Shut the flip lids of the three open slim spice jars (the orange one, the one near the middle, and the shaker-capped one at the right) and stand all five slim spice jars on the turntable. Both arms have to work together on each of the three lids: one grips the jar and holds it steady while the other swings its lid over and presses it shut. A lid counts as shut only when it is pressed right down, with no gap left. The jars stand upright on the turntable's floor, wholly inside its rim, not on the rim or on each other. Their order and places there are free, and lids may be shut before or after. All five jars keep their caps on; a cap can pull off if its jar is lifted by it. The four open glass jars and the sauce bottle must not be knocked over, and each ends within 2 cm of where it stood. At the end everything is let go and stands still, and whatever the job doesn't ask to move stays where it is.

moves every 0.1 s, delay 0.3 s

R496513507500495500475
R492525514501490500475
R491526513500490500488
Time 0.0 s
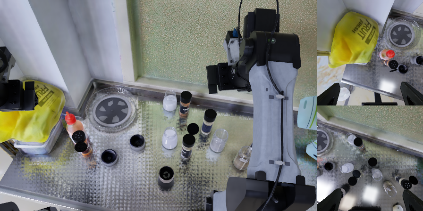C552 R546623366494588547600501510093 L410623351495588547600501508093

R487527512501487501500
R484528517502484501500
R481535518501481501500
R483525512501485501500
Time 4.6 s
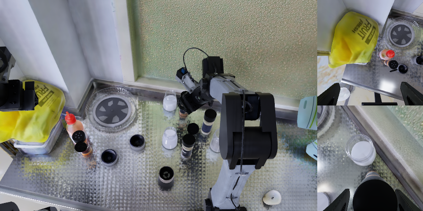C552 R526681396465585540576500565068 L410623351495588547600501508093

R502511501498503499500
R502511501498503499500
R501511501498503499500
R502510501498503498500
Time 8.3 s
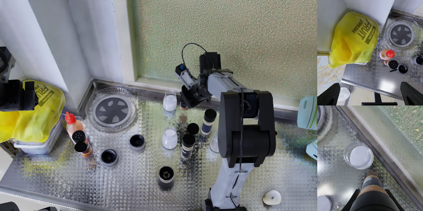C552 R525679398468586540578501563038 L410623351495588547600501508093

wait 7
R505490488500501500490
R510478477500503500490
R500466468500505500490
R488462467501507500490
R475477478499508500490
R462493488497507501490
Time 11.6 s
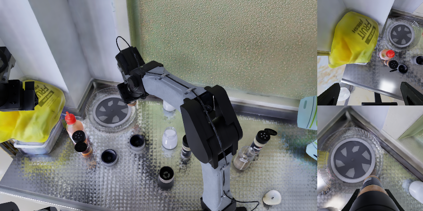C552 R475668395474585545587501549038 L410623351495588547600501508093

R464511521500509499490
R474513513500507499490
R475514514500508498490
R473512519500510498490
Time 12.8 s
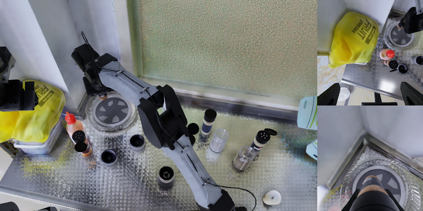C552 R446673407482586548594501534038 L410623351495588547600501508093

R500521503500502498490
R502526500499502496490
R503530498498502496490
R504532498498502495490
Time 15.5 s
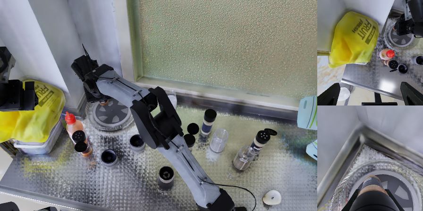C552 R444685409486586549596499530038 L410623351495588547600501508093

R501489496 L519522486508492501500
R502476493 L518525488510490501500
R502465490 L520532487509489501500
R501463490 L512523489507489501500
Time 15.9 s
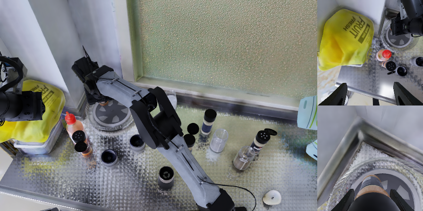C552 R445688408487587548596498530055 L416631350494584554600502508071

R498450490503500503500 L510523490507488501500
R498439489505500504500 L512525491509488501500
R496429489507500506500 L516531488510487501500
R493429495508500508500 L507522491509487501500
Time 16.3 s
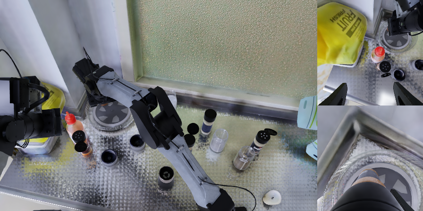C552 R447688406490589545596496529055 L424639347491579560599502511071

R496433491508497508500 L505521492510485502500
R499441486508494509500 L508523493512485502500
R503446479507492508500 L512528491513486502500
R500453481506492507500 L504518494512485501500
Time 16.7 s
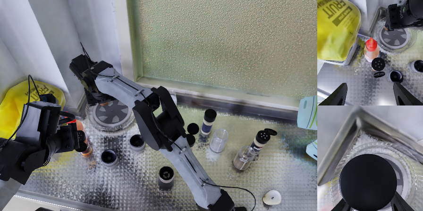C552 R448680401491590543595495529055 L432650343487574566599503516071

R502464475506487508500 L503516495513484501500
R505474468506482509500 L508518495515484500500
R507478467504481507500 L508519495514486500500
R506476466504478508507 L500510499512488499500
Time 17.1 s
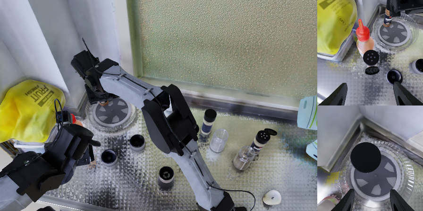C552 R451672397485587547594499533055 L439660340482568571598504521071

R506476466506475510507 L495497503510490498500
R508479465506472511500 L494494503508493499500
R507480467506471511500 L496495502506496500500
R506481473506470511500 L497496502504497500500
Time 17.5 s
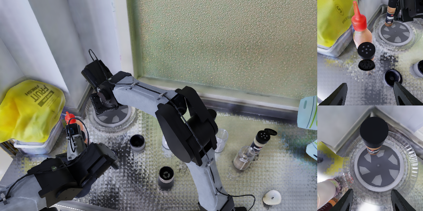C552 R454672389474585546589503545058 L443667338475563574596504528071

R504483475506470511500 L497497502503498500500
R500482478506469512500 L498498501
R498482479506469513500
R496480482507468513500
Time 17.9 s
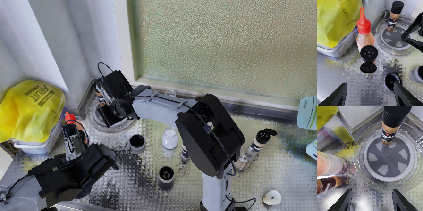C552 R459674377455580539573509568062 L442665339473559576594501533071

R495480482508468514500
R494478484508468514500
R494478483508468514500
R494479484509468515500
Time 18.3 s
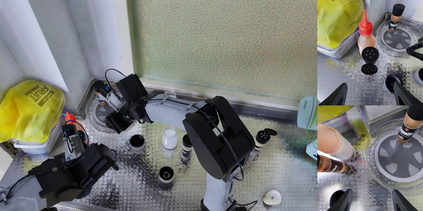C552 R461676372440576525552513584062 L441665339472558576594501534071

R495484482508468514500
R497489481506468513500
R498490480506468513500
R497484483508468516500
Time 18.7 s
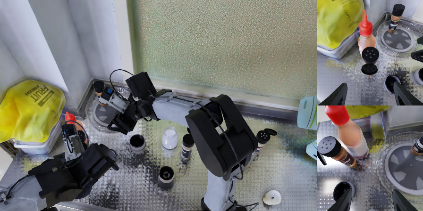C552 R461674369427567511526513596062 L441665339472558576594501534071

R495476486511468518500
R495474488512471518500
R495474490512474518500
R495475493511479517500
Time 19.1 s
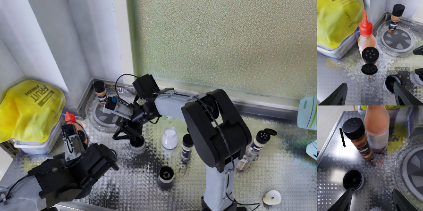C552 R463678362423563488498517599062 L441665339472558576594501534071

R495476497510484515500
R496477499509486514500
R496479499508487513500
R497480499508488513500
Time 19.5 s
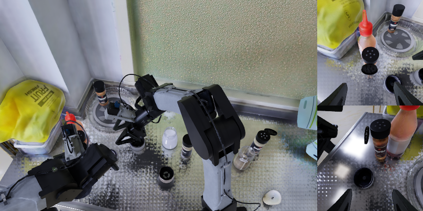C552 R464677357423557472475513596062 L441665339472558576594501534071

R497480499507488513500
R496480503507492512500
R495480507507495511500
R495480507505497509500
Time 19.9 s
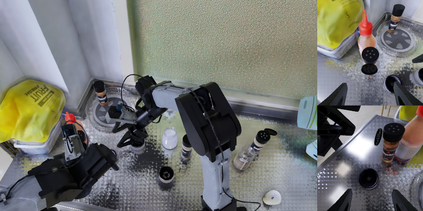C552 R464677354424554465464510593062 L441665339472558576594501534071

R495481507504498508500
R495481507503499508500
R496482507503499507500
R496485505502500506500
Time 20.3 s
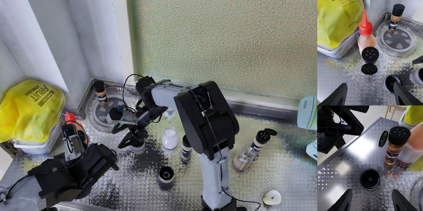C552 R465676353424552461458506590062 L441665339472558576594501534071

R498489503501500504500
R499493500
R499495501
R500497501
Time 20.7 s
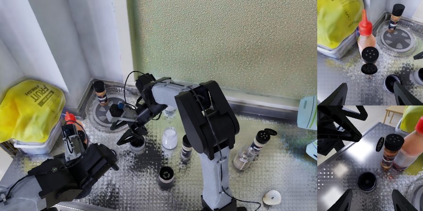C552 R464673354422549462457502590062 L441665339472558576594501534071

R500497501
R500497501
R500498501
hold
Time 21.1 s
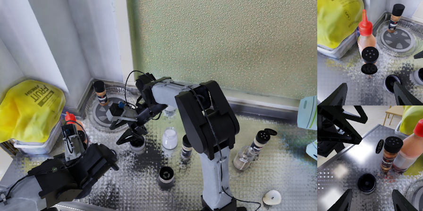C552 R463672355421548461457502590062 L441665339472558576594501534071

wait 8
L498506504500502500500
L495512508500504500500
L491520512498505503500
L489524515497505505500
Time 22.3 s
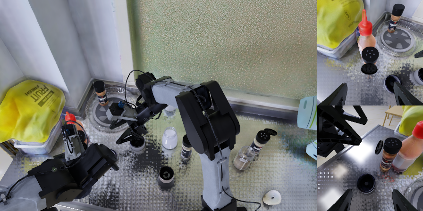C552 R463672355421547462457501590062 L442665339473558577594500534071

L490529517495505507500
L490532518494504507500
L493525511494504507500
L493525509493504506500
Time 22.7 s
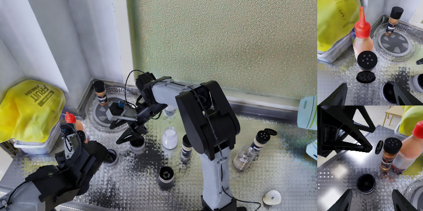C552 R463672355421547462457501590062 L440669344476555580594494532071

L494522511495503504500
L493521512496502503500
L494519506495502503500
L495517505495502503500
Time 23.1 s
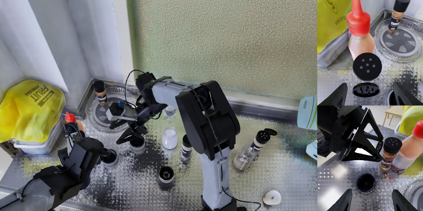C552 R463672355421548462457501590062 L438677350476555580595497530071

L496512507497501502500
L496513506497501502500
L495513504497501502500
L495511504497500501500
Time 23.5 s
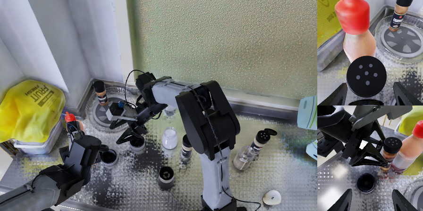C552 R463672355421548462457501590062 L437682353477556579596499529071

L495511504497500501500
L495511505
L495509503
L496508501497500502500
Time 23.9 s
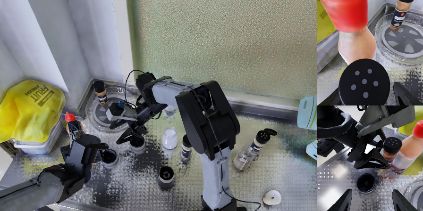C552 R463672355421548462457501590062 L437684355477557579596499529071

L497505500
L496504500
L496503500
L496503500
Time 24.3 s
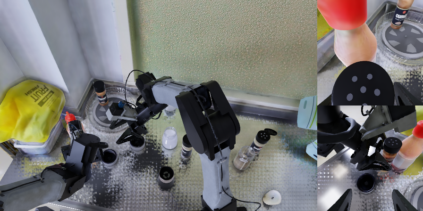C552 R463672355421548462457501590062 L436686356477557579596500528071

L497502500
L498502500
hold
hold
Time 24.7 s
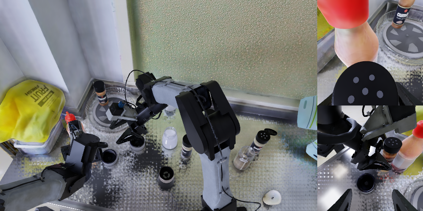C552 R463672355421548462457501590062 L436686356476558578596501529071

hold
hold
L500499500500500500460
L500500500500500500460
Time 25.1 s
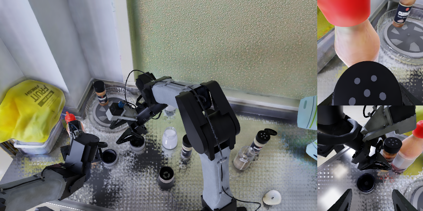C552 R463672355421548462457501590062 L435687356476558578596501529071

L500499500500500500460
L500499500500500500463
L500499500500500500464
L500499500501500500464
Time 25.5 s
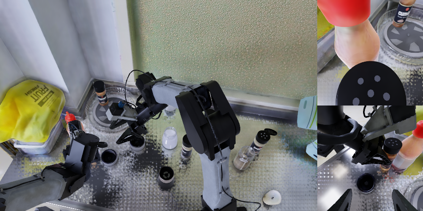C552 R463672355421548462457501590062 L435687356476558578596501529038

L500491500
L500482500
L501473502
L504465507503500498490
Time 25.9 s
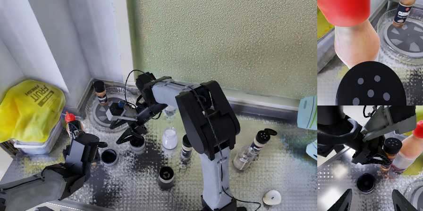C552 R463672355421548462457501590062 L435687356476558578596502529038

L506466512506500497490
L507471514507500496490
L505480511505500497490
L505483509505500498490
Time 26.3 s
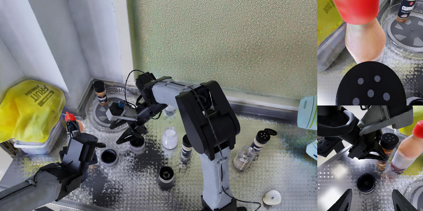C552 R463672355421548462457501590062 L434684353475562574596505528038

L505482510505500498490
L505482510505500498490
L504485508505500498490
L502491504503499499490
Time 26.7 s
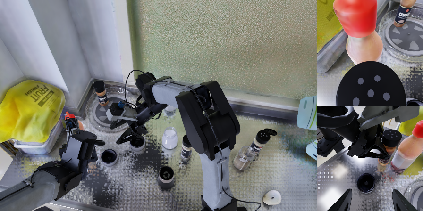C552 R463672355421548462457501590062 L434683354475561575596504528038

L501496502
L501497502
hold
hold
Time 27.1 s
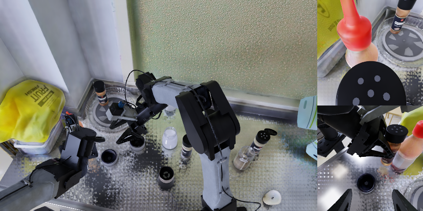C552 R463672355421548462457501590062 L435679356477559578596501528038

hold
hold
hold
hold
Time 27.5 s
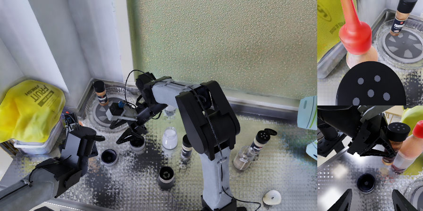C552 R463672355421548462457501590062 L435678356476558578596501529038

hold
hold
hold
L506494487500506500490
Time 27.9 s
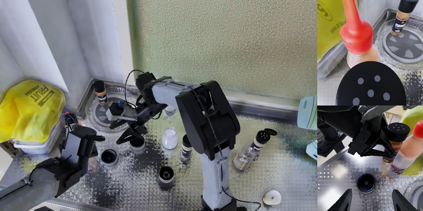C552 R463672355421548462457501590062 L435678356475558578596501530038

L511488474500511500490
L512485475502512499490
L513487473502513499490
L514493468499515501490
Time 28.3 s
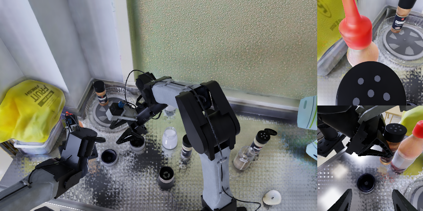C552 R463672355421548462457501590062 L436678354477559577596503527038

L515490466499517500490
L515487466501519499490
L516483467502521498490
L514485478502516498490
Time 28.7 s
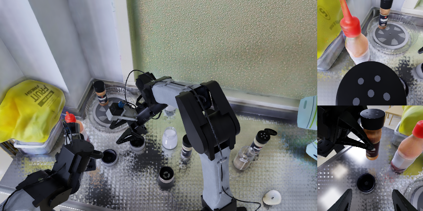C552 R463672355421548462457501590062 L440672345487559580599502514038

L512487483502517498490
L509491483500520499490
L506495488500526500490
L505499495500529500490
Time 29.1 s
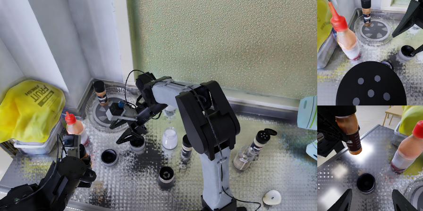C552 R463672355421548462457501590062 L444667333505558582600501493038

L503510505500535502490
L510518512500544502490
L515528517500549501490
L516536519500550499490
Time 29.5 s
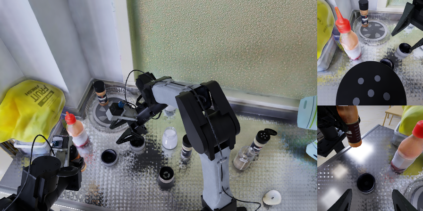C552 R463672355421548462457501590062 L438665332512557581599499486038

L519531512503545496490
L521524505507541495490
L517519503509535496490
L512513503509528496490
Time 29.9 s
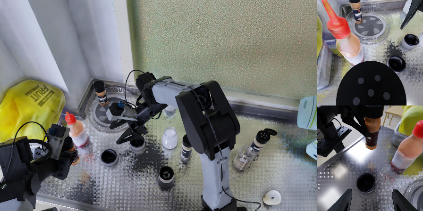C552 R463672355421548462457501590062 L433671341528563572593501464038

L509506503511521497490
L507499504513514498490
L507499502511510497490
L507501499507507496490
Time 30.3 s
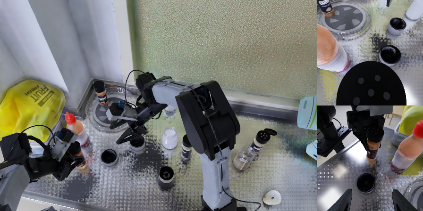C552 R463672355421548462457501590062 L436684343553565555575494435038

L507505496504506495490
L507506496504505495490
L507507495503505495490
L508506493503504494490
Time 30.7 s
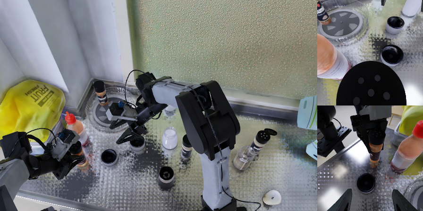C552 R463672355421548462457501590062 L436685345556562555570500429038

L508504492502503494490
L509502491502503494490
L510502490501503493490
L509502490501502493490
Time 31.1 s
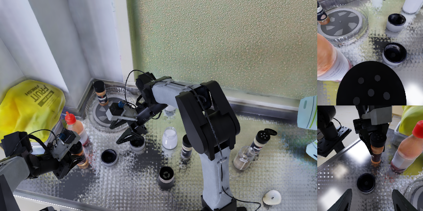C552 R463672355421548462457501590062 L435687346557562554568502427038

L509502490501502493490
L508501492501502494490
L506501494500502496490
L503501497
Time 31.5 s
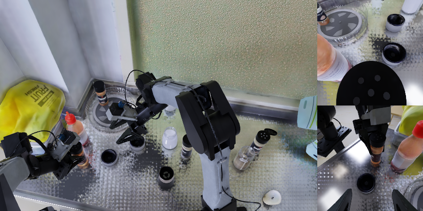C552 R463672355421548462457501590062 L435687346557561554568502426038

L502501498
hold
hold
hold
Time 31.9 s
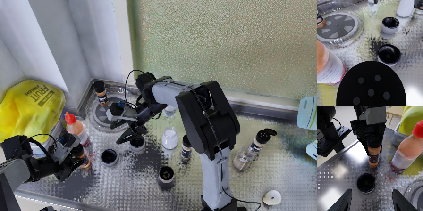C552 R463672355421548462457501590062 L437687344561558554566500425038

hold
L500501500500499501535
L499501500500499501535
L499501500500499501527
L498499502
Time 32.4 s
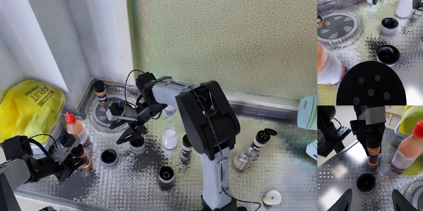C552 R463672355421548462457501590062 L438687344562557554566500425040

L498499502
L498499502
R488507495498500504500 L492489496
R475514490497500508500 L486479489
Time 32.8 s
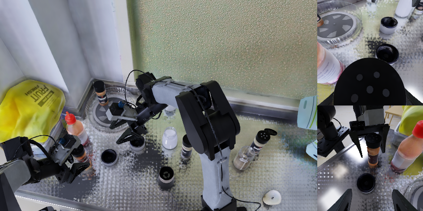C552 R463672355421548462457501590062 L438687343562558554566499425071

R481514486493500506500 L486478497504501502500
R476516475487498504500 L482471505511504505500
R470517476487499507500 L482468500509504503500
R466521473485499507500 L481466498510504504500
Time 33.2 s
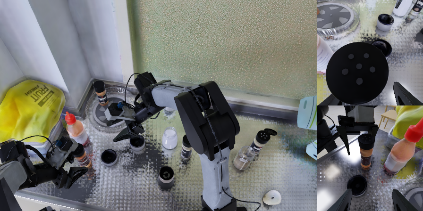C552 R459673357417544466459493591062 L436686338562560551569491428071

R468527467479498503500 L477462498512505506500
R470531468478498502500 L475460495512505506500
R479527474480499499500 L478468499512505507500
R492525479480499494500 L479470505512504507500
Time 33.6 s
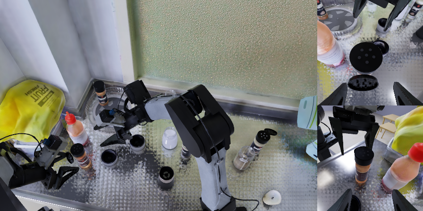C552 R450673354412534466459484590062 L432680335562560551569490429071

R499519486485500493500 L482470506509501505500
R500515490491499496500 L482470508508499503500
R500515490493498497500 L485475507507498503500
R501515489495498497500 L487479508506498501500
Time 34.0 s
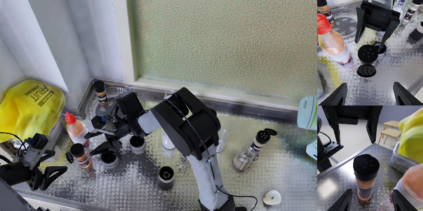C552 R442678348411525462459494591062 L426669332561558553569494428071

R501516490495498498500 L488480509506497500500
R500514491496498498500 L488481510506497500500
R500509494497499498500 L490483509505497500500
R500503497 L490483509504497499500
